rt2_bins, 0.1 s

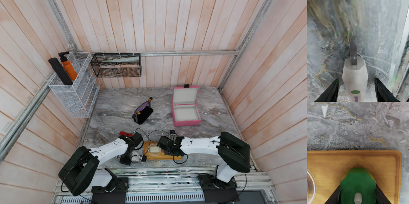R 188 -62 25, 35 -1 -94, -4 -100 0, 45. L 144 224 15, 3 17 -99, -98 20 1, 55. Camera -115 59 895, 63 -1 -78, -3 -100 -1

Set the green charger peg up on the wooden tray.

0 128 128 128 128 128 128 255 128 128 128 128 128 128 114
